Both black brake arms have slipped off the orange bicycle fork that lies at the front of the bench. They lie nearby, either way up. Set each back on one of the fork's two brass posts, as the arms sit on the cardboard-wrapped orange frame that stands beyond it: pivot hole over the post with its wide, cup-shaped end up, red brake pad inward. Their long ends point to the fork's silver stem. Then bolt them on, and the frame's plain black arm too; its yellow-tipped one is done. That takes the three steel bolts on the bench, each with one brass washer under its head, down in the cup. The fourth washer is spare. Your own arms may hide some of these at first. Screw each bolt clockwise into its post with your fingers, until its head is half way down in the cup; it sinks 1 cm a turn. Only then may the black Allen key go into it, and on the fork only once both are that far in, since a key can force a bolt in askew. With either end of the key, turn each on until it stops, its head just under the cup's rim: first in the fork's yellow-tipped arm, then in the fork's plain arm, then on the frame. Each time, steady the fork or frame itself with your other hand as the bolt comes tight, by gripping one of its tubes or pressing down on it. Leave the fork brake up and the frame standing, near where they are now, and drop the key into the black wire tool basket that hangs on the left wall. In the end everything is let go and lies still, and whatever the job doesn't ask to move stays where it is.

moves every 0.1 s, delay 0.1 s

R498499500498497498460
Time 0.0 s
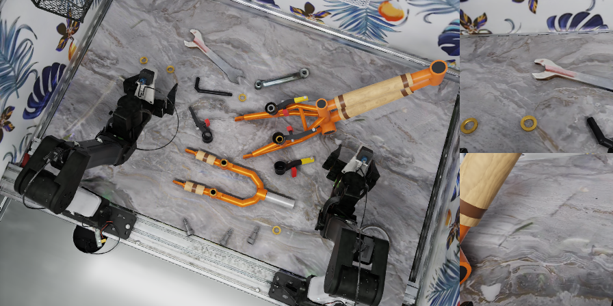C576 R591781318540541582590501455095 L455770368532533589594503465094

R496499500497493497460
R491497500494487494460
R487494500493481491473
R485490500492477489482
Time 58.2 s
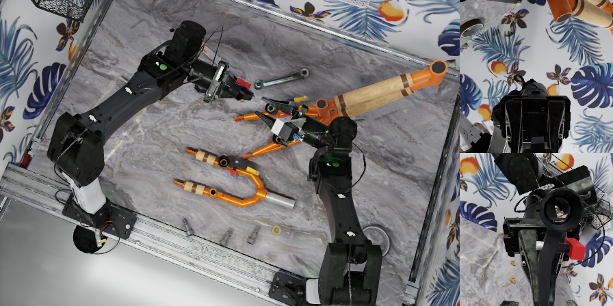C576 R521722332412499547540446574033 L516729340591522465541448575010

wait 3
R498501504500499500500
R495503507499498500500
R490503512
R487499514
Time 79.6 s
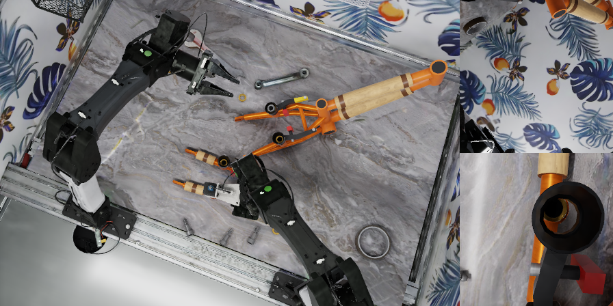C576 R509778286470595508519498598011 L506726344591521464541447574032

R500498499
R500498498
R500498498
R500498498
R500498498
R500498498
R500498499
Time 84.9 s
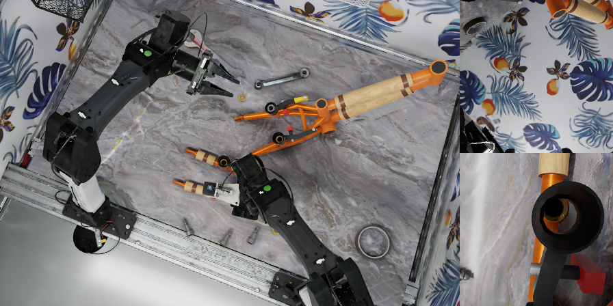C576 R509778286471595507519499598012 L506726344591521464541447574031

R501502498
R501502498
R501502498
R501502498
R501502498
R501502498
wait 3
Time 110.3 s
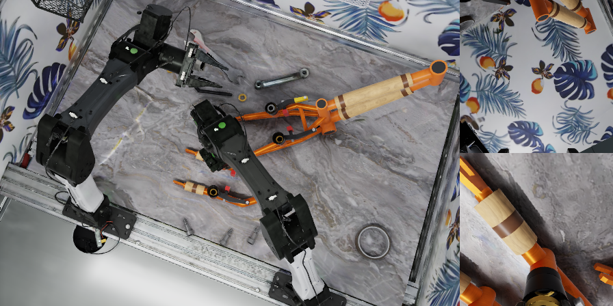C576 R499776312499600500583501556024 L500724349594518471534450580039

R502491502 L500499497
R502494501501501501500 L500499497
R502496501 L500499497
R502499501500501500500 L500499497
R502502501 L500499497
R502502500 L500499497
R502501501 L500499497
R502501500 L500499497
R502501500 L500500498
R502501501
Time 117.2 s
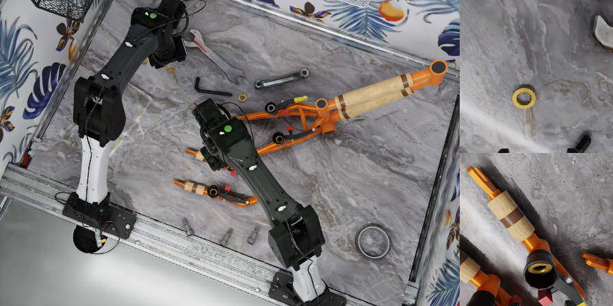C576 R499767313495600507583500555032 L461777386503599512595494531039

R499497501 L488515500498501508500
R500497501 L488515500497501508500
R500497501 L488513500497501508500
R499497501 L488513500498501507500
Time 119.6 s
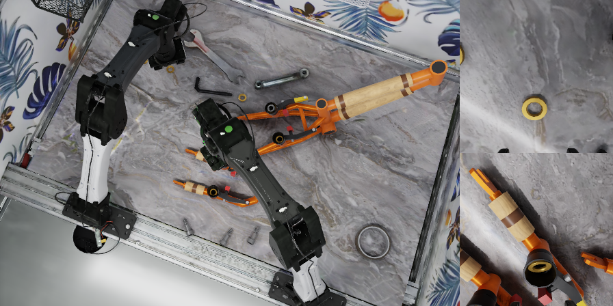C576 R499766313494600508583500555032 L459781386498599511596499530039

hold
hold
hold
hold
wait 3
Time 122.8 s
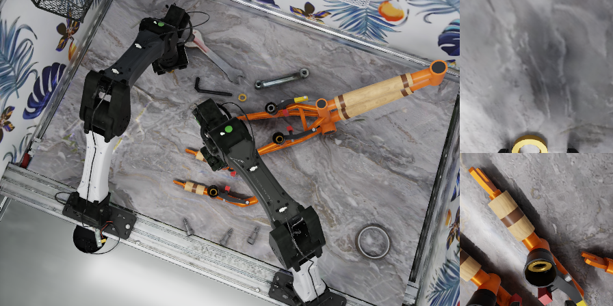C576 R499766313495600508583500555032 L459792387497599511596500529039

L495507499
L495507498
L495506498
L495507498
L495507498
L495507498
L495507498
L495506498
L495505499
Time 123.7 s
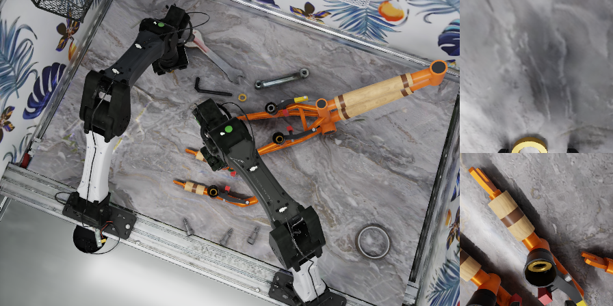C576 R499766313495600508583500555032 L459793387497599511596500528039

L496504500
L496504500
L496504499
L496504499
L496504500
L496504499
L496504500
L496504500
L496504499
L496504499
L496504499
L496503499
L496503500
L496502500
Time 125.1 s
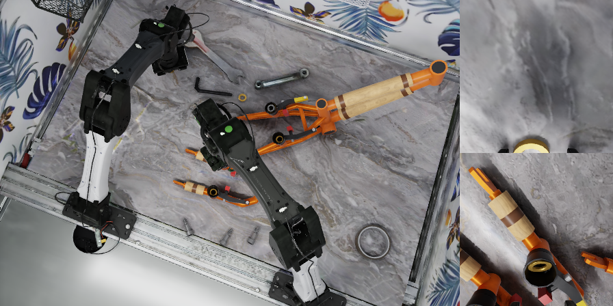C576 R499766313495600508583500555032 L459793387497599510596500529039

L496502500
L496502500
L496502500
L496502500499499500495
L496502500499499501495
L497502500499499500492
L499502499499500500492
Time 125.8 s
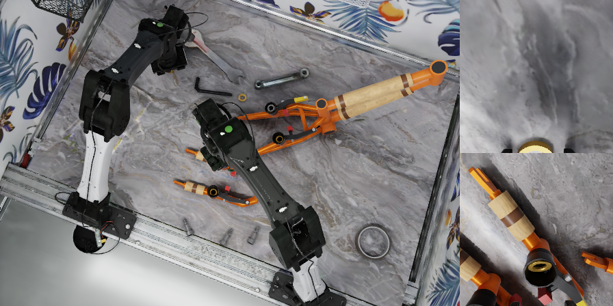C576 R499766313495600508583500555032 L458793387497599510596500529034

L500502499499500500492
L501502499499500500492
L501502499499500500492
L501502499499500500492
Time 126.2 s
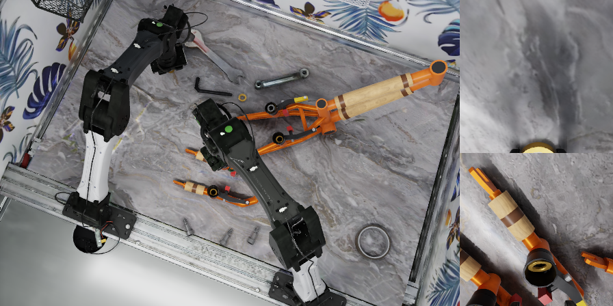C576 R499766313495600508583500555032 L458793387497599510596500529024

L501502499499500500495
L501502499499500500495
L501502499499500500506
L501502499
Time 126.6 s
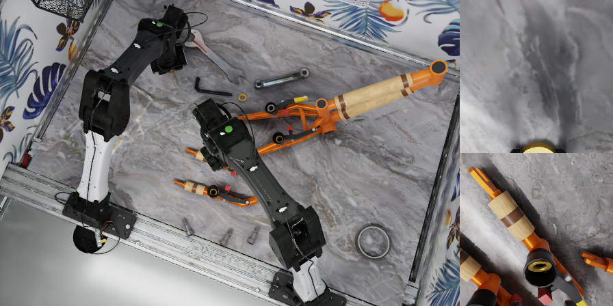C576 R499766313495600508583500555032 L458793387497599510596500529024

L501502499
L501502499
L501502499
L501502499
L501502499
L501502499
L501502499
L501502499
L501502499
L501502499
L501502499
R513501501498503501509 L501495499
R527501502496507502509 L501489499
R540501504494510503505 L501481498
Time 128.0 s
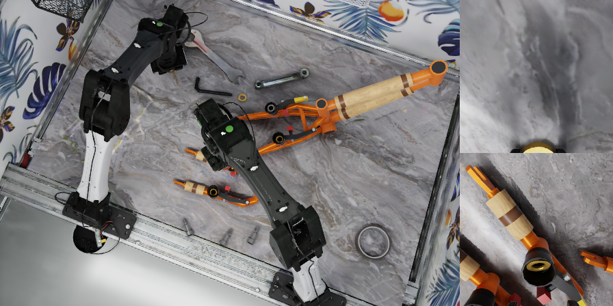C576 R501767313495600507584501554037 L458793387496599510596501529024

R543499504494511504500 L502473497
R541499502494510505500 L503465496
R525499498495506504500 L504468497
R509498497496502504500 L508466485503501498500
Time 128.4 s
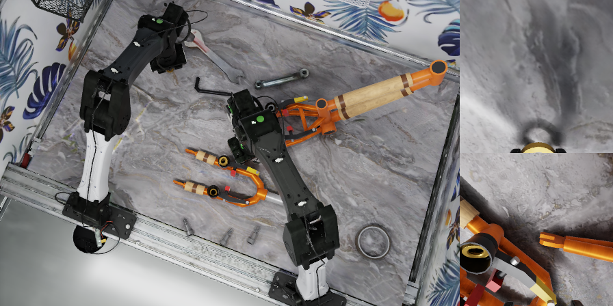C576 R517768315494600502591505541040 L458791387495600507596502529024

R498498497498499503500 L513464473503502496500
R493498496499497503500 L513462472504502496500
R494498497499498502500 L520458470507502494500
R494498497 L522460469508501493500
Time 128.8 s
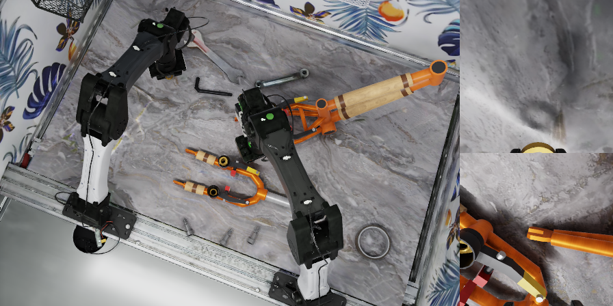C576 R519768315492600500592507538040 L458788379495600504596504527024

R494498497 L521465462506501493500
R494498497 L518470476507500493500
R494498497 L518471477507500493500
R494498498 L518471473507500493500
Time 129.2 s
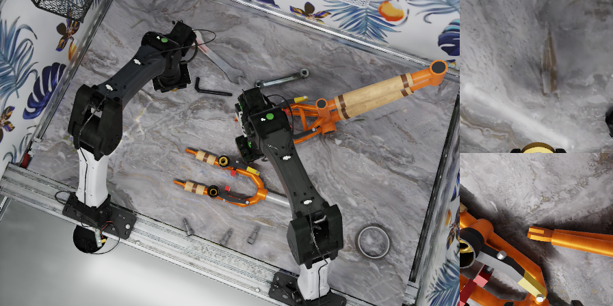C576 R519768315492600500592507538040 L463783368497600505597502525024

R495498498 L519470464506500493500
R496498499 L518470473506500493500
R497498500 L518470474506500492500
R497498500 L517473471506500492500
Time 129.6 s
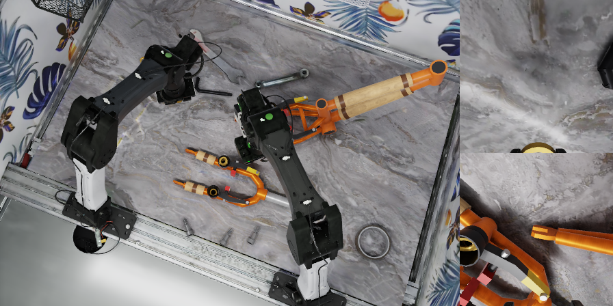C576 R519768315491600499592508539040 L467780358499600507597499522024

R497498500 L517474462505500492500
R498498500 L516474472505500493500
R498498501 L518473472505500492500
R499498501 L516475469505499492500
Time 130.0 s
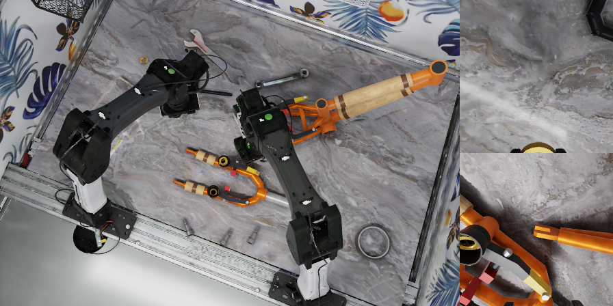C576 R518768314491600499592509539040 L471777348502600507598497520024

R499498502 L516475460504500493500
R499498502 L514475470505500493500
R499498502 L514475470504499493500
R499498502 L512477467504499493500
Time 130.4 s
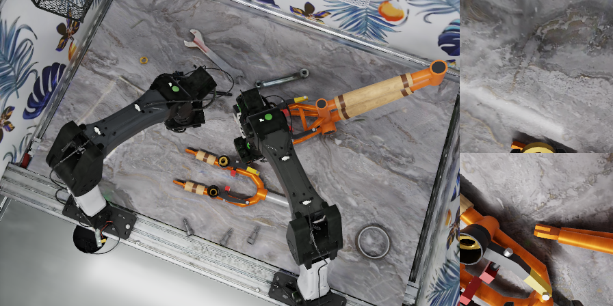C576 R518768314491600499592509539040 L476774338506599509598493518024

R499498502 L513477460503499493500
R499498502 L511478469503499494500
R500498502 L510478470503499493500
R500498502 L509479467503498494500
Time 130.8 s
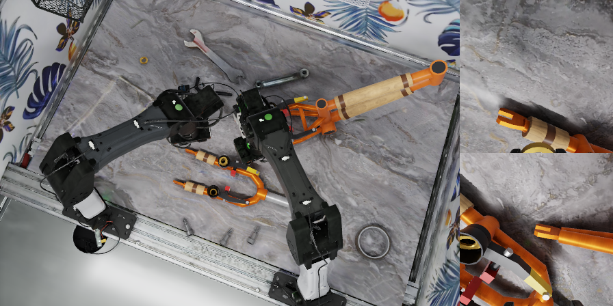C576 R518768314491600499592509539040 L481771327509599510598490516024

R500499502 L511478460503499494500
L509478469503499494500
L507479471503498494500
L505480469503498495500
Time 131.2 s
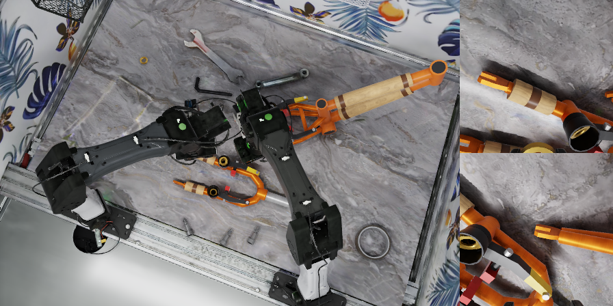C576 R518768314491600499591509540040 L486768317513599510598486513024

L507479461503499495500
L505481469503499495500
L504481472503497495500
L504481472503497495500
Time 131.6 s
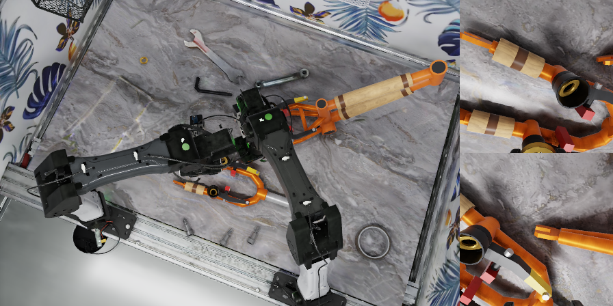C576 R518767315491600499591509540040 L489766306515598510598484511024

L505480469504498494500
L505479474503498494500
L503484482503497495500
L503488486503497497500
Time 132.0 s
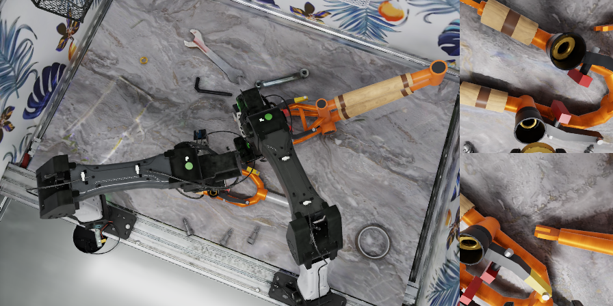C576 R518767315491600499591509540040 L492765296515598511598484509024

L504490488503498498500
L503494491502498499500
L502497496502498500500
L501498500502498501500
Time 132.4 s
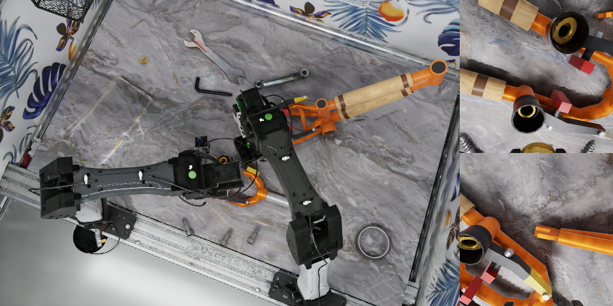C576 R518767315491600499591509540040 L493766293513598511598486511024

L501498500
L501497500501499500500
L501497500501499500500
L501496500
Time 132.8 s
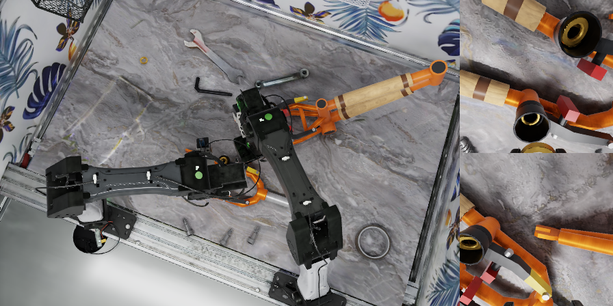C576 R518767315491600499591509540040 L493769293509599511599490511024

L501493500
L501489500502500497500
L501488500502500497500
L501489500502500497500
L501488500502500497500
L501488500502500497500
L501488500502500497500
L501489500502499497500
L501489500502500497500
L501489500502500497500
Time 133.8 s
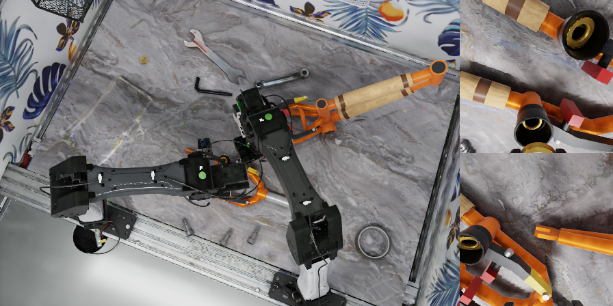C576 R518767315491600499591509540040 L493770293507599511599492512024

L501490499502500497500
L501490499502500497500
L501490499501500497500
L501490500501499497500
L501490500501499497500
L501490500501499497500
L500490500501499497500
L500490500501500497500
L500491500501500497500
L500491500501500497500
L500491500
L500494499501500498500
L501497498501500500500
L501503496500500502500
L502507495500500503500
